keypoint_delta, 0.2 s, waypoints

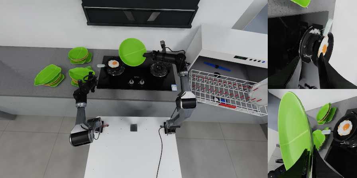R 85 541 560, -90 22 39, 37 84 40, 4. L -285 711 482, 10 56 82, 5 -83 56, 26. Camera 865, 1 88 48, 100 -1 0

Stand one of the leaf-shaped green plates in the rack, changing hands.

R524474481505487512502478512 L471525493486506500498510491
